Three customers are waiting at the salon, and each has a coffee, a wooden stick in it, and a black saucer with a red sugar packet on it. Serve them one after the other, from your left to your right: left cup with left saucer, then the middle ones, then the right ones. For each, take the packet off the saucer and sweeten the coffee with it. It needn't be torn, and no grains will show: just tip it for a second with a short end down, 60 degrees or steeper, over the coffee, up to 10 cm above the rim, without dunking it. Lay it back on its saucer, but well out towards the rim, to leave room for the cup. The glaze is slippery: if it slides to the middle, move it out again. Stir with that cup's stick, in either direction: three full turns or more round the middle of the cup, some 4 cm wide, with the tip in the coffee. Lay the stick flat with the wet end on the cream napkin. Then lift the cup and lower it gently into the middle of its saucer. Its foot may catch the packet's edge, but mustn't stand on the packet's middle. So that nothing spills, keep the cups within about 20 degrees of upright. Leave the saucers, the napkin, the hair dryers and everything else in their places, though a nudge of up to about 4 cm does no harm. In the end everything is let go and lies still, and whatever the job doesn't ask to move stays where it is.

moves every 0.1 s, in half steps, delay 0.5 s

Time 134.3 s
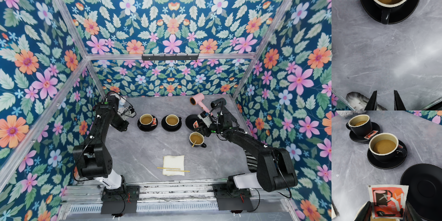C550 R552685368434560545563512576045 L439677358512598516581500441021

R506550517442524471500
R506552513438522473500
R504552510437520475500
R505556504437520478500
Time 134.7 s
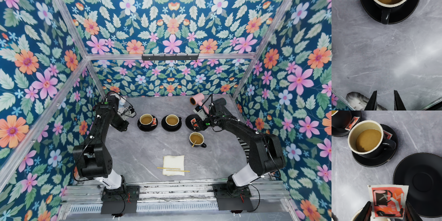C550 R551689376448577537574519564045 L439677358512598516581500441021

R503558498435518479500
R503560501442516482500
R503558501450512484500
R506550491459508488500
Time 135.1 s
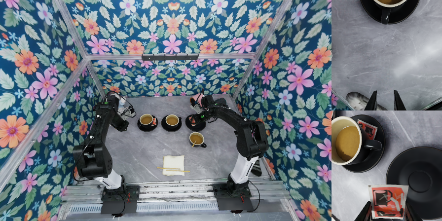C550 R550693384459588523583526550045 L439677358512598516581500441021

R506546487469506489500
R505540485476504492500
R504540488481502493500
R503534489484500493500
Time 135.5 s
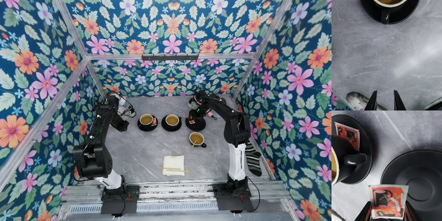C550 R549699392464593505588532536045 L439677358512598516581500441021

R504534483485498495500
R503532479485498495500
R504534476485498495500
R506538475485498495500
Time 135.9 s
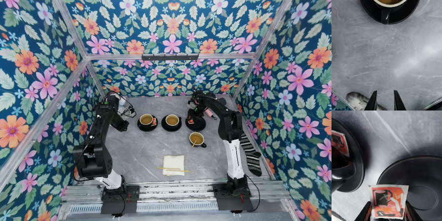C550 R548705394466594497590533529045 L439677358512598516581500441021

R506544472484498493500
R507546470484498493500
R506540475485498495500
R505534478487498494500
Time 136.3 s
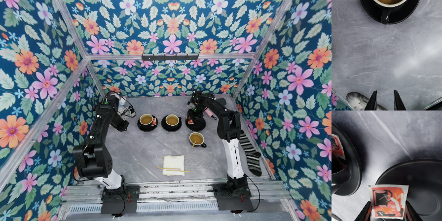C550 R548706395466594496590533528045 L439677358512598516581500441021

R503528482488498496500
R504528481488498496500
R504528481488498496500
R503528482488498496500
R503526482490498495500
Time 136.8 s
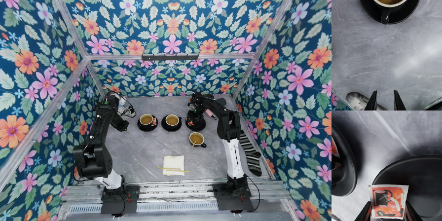C550 R548709393467594494590533527045 L439677358512598516581500441021

R503516486492498495500
R503504489
R505500492
R503500493
R506500494
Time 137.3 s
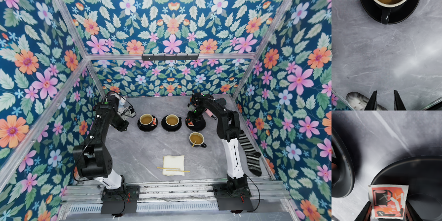C550 R548711393467594492590533527045 L439677358512598516581500441021

R504500495
R504500495
R504500495
R505500497
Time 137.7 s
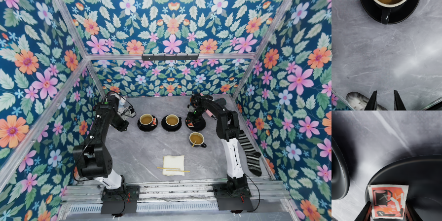C550 R549712392468594490591534526045 L439677358512598516581500441021

R503498498
hold
hold
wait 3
R501498494497500499516
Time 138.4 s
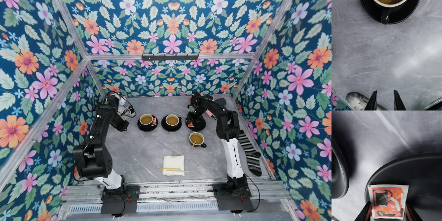C550 R549712391468594489591533526045 L439677358512598516581500441021

R505498485493500500516
R509476492494502499510
R513454499
R506432517506510499500
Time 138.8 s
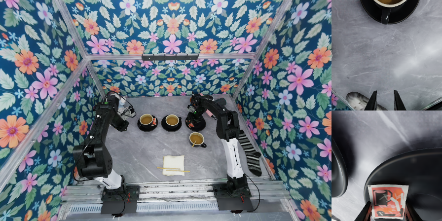C550 R549712391469594489591533526045 L439677358512598516581500441021

R503424536514516500500
R501426521516530495495
R500416504519540493495
R496412474520546490492
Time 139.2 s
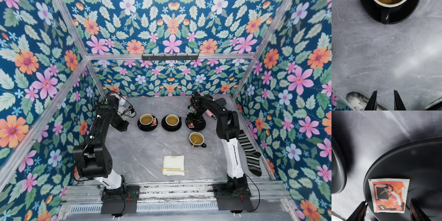C550 R550711389471594485591532525060 L439677358512598516581500441021

R492408460522548491492
R482420464525542494494
R478438462522542493493
R483454458521544492494
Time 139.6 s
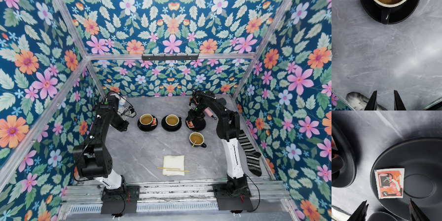C550 R551704390474596489594528519057 L439677358512598516581500441021

R487464456518542491500
R486462452519542493494
R486460452521544492495
R489464453519544493500
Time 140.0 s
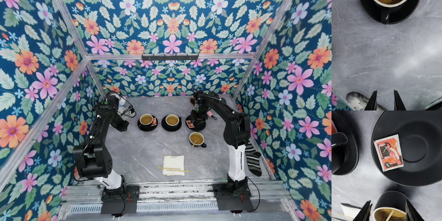C550 R552693379481598496598519501046 L439677358512598516581500441021

R487466449518544491500
R488472444518546491500
R489476445516544492500
R489480448515538493500
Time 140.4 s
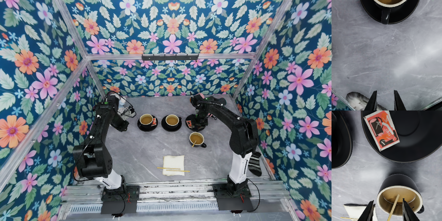C550 R551690367489599500598510485038 L439677358512598516581500441021

R491480459514534496500
R493484462513530494500
R493486467512524497500
R494486475511520498500
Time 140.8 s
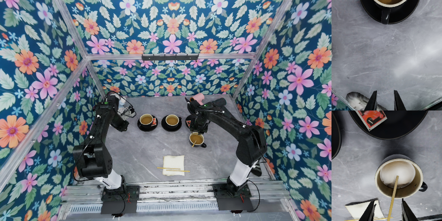C550 R550687355498600505595503469037 L439677358512598516581500441021

R496488482510516501500
R494488487510514501500
R494490487510510501500
R493488488510508501500
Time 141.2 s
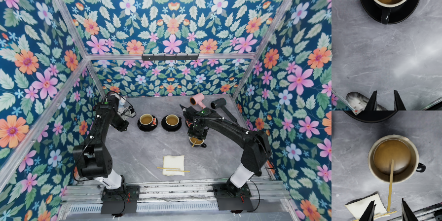C550 R548686346505600507591499458037 L439677358512598516581500441021

R493488488508508502500
R494488490508508502500
R496490493509506504500
R499488498509506504500
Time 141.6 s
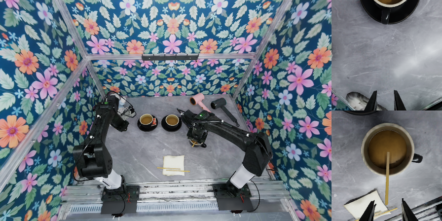C550 R547686342508599507588496453037 L439677358512598516581500441021

R499488503510504505500
R497486507510504505500
R495488508510504505500
R495488508510504505500
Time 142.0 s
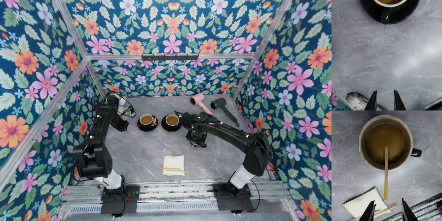C550 R546687339510599507587495452037 L439677358512598516581500441021

R494490506508502505500
R494494506507502503500
R494498506
R496500505
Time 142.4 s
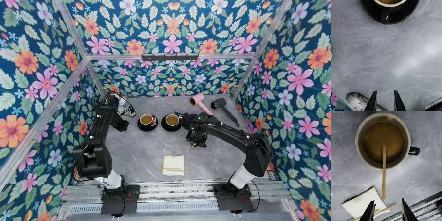C550 R547687339510599507587495451037 L439677358512598516581500441021

hold
hold
hold
hold
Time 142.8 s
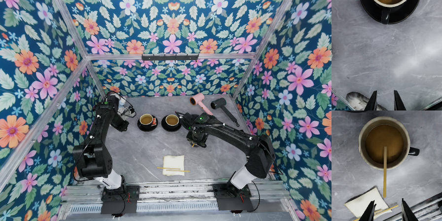C550 R546685339509599510586498450037 L439677358512598516581500441021

R496520498
R495536496498502501500
R494546494498504501500
R492536498
R490530504
R492528505
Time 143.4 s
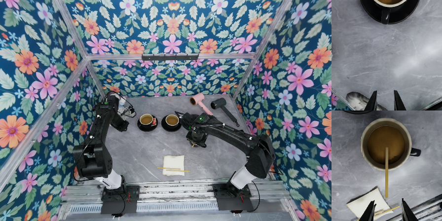C550 R546685339508599511586499449037 L439677358512598516581500441021

R497530502
R498530504
R498528504
R499530503
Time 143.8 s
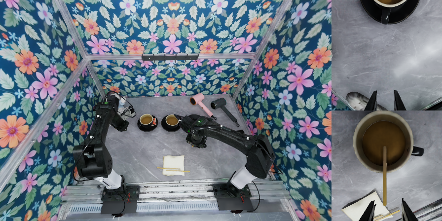C550 R546690338509599511586498448037 L439677358512598516581500441021

R502530503
R501526502
R501518502
R501514502
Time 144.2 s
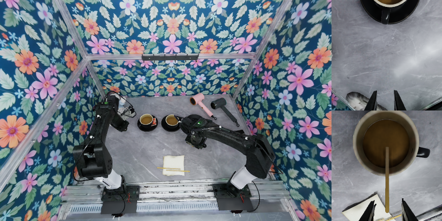C550 R545693339507599512585500448037 L439677358512598516581500441021

R503514501
R502514499
R503514498
R503512498
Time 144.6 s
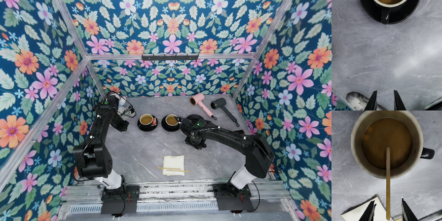C550 R545695339507599513585501448037 L439677358512598516581500441021

R501508497
hold
hold
hold
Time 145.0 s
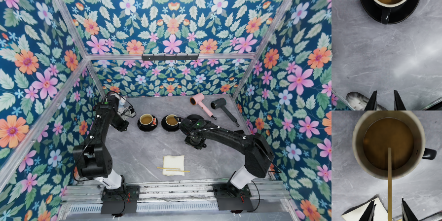C550 R545696339507599512585500448037 L439677358512598516581500441021

hold
R500500500500500500463
R500500500500500500463
R500500500500500500486
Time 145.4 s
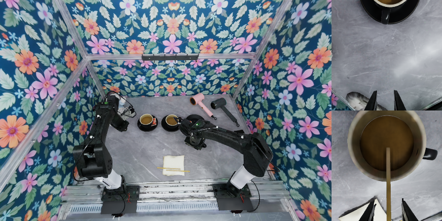C550 R545697339508599511585499448037 L439677358512598516581500441021

hold
hold
hold
R501500490496500500496
R501502483491502501496
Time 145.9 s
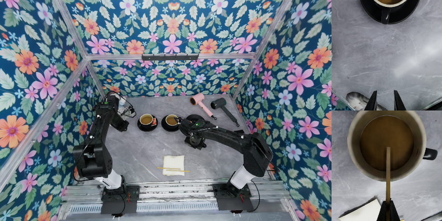C550 R545697339508599511585499448005 L439677358512598516581500441021

R494488480484504508496
R488474477473508514496
R482458483465516524496
R476450489461518529496
R480448494461522532496
R482452494459522533496
R484456493457520534496
R485458495457520534496
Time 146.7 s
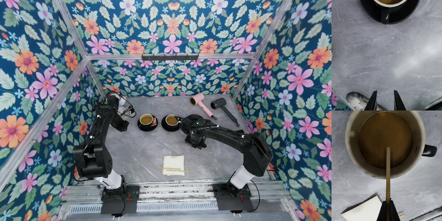C550 R545696338504600505584499446005 L439677358512598516581500441021

R488460500460520534496
R492462503460520534496
R497468507466518528496
R501474509470516524496
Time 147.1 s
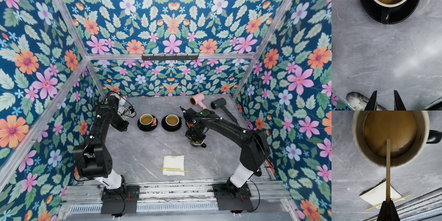C550 R542689341488599489576502435005 L439677358512598516581500441021

R493478507479508515496
R486480504486502511496
R486480516491498508496
R495482529494496506496
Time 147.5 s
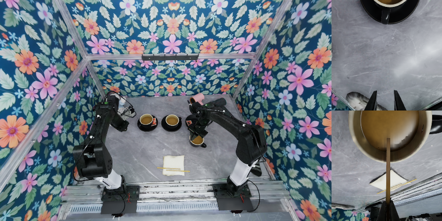C550 R543686345471592475567500426005 L439677358512598516581500441021

R511486533496496505496
R528490530
R541490510497500502496
R546488497
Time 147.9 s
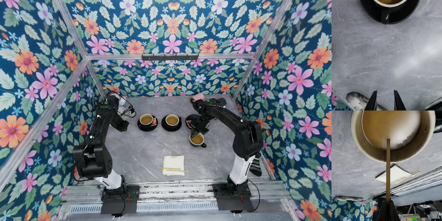C550 R543685348463588469562498422005 L439677358512598516581500441021

R539488476497500502496
R536488459497500502496
R522484444498502501496
R507478444
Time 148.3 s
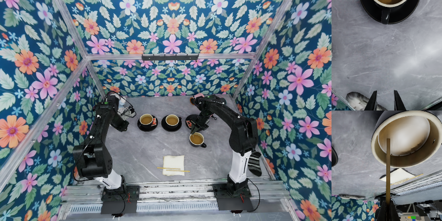C550 R545685355462587469563499422005 L439677358512598516581500441021

R487480449
R471482457503502501496
R454484472502500499496
R446484482
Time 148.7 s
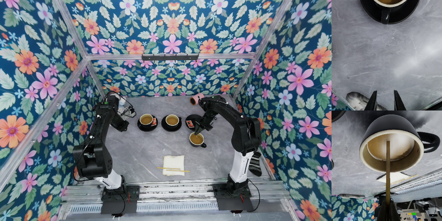C550 R551685352460585466562498421005 L439677358512598516581500441021

R453484504501500502496
R457482522501500502496
R472486541
R484490543498498501496
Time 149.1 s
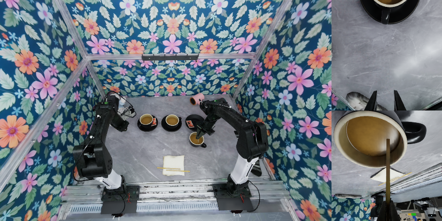C550 R550685345461586466562497421005 L439677358512598516581500441021

R508492535
R524490530497498499496
R543490516498500501496
R550490504
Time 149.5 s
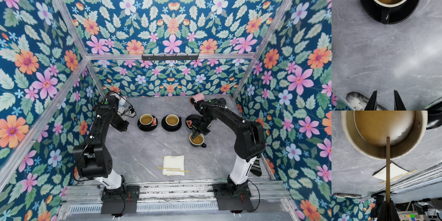C550 R543684348462587468563500422005 L439677358512598516581500441021

R546490483497500499496
R541490463496500498496
R526488444496502498496
R512480440
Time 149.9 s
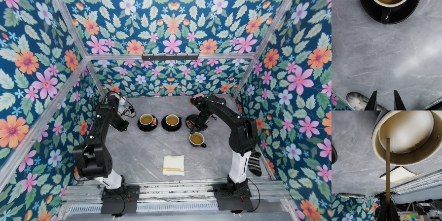C550 R544684355461586469563500422005 L439677358512598516581500441021

R492480446
R474480455
R458482470503500501496
R450484480
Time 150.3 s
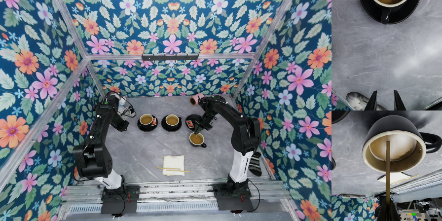C550 R550685353460585467562498421005 L439677358512598516581500441021

R452484499500500500496
R456484516
R468484536501500502496
R482490542
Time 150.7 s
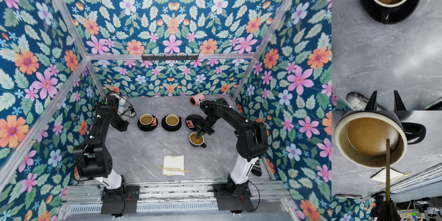C550 R550685345461586466562497421005 L439677358512598516581500441021

R503492538
R520492532497498502496
R540490520498500501496
R549490510
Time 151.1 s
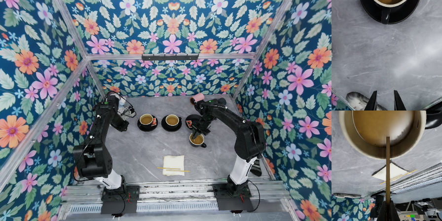C550 R544684346462587468563499422005 L439677358512598516581500441021

R545488489
R540488470497500499496
R528490450
R517482440499502498496
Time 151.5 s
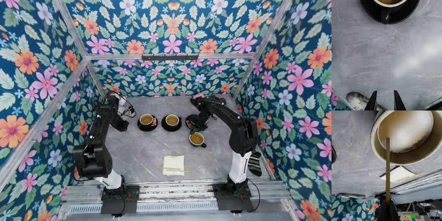C550 R543684354461586468563500422005 L439677358512598516581500441021

R496478444
R479480452
R462484465
R451484474502500499496
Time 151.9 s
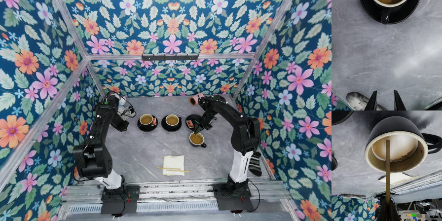C550 R550685354460586467562499421005 L439677358512598516581500441021

R452486495500500500496
R455484511500500500496
R467484535501500502496
R477490543
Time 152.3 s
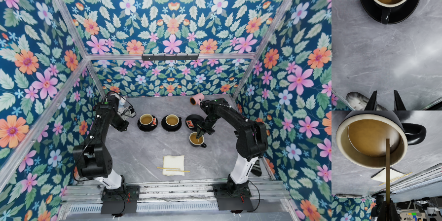C550 R551684346461586467561497421005 L439677358512598516581500441021

R498492534497498499496
R510492524
R519488516
R518488510
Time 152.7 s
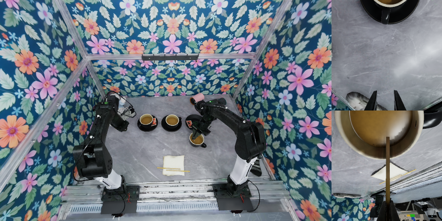C550 R544684346462586467563498422005 L439677358512598516581500441021

R518490503497500499496
R518492496
R521492496
R522492493
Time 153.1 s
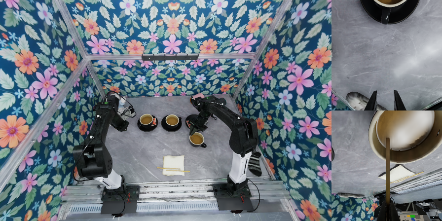C550 R542684353461586468563499423005 L439677358512598516581500441021

R522492493496500498496
R518492491
R514492489
R509492487
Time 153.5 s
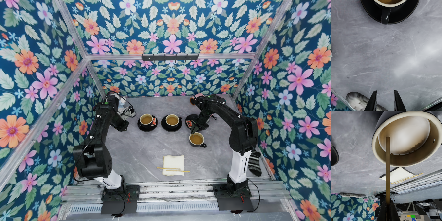C550 R545684355461586468563500422005 L439677358512598516581500441021

R506492487
R506492487
R506492487
R505492490
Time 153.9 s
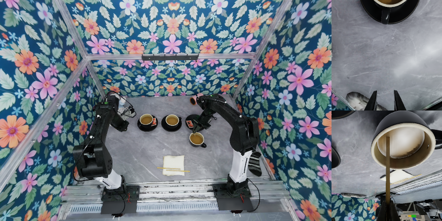C550 R547684356460586469562500422005 L439677358512598516581500441021

R503494493
R502494496
R502494499
R500494500
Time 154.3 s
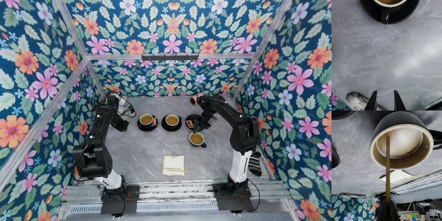C550 R547684355461586468563500422005 L439677358512598516581500441021

R498494501
R499496503
R499496503
R499494503
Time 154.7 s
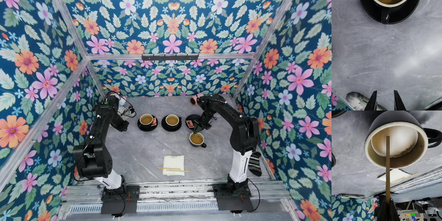C550 R548683354462586466563497422005 L439677358512598516581500441021

R498496501
R499496503
hold
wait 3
R500484488503506489496
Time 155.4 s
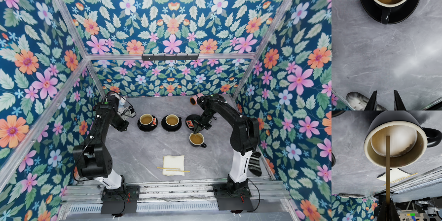C550 R548683354462586466563498422005 L439677358512598516581500441021

R501470476507512477496
R487450461518510468496
R470438448525504465496
R459450453526498470496
R461466468526494474496
R478488488526492481496
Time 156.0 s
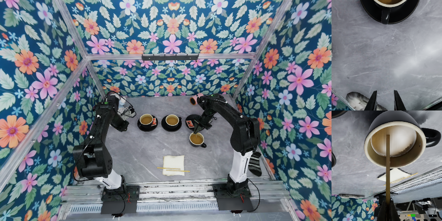C550 R549682354463587468562497421005 L439677358512598516581500441021

R490500499526488489496
R495504496531480497496
R497506488536472501496
R491510482540464503496
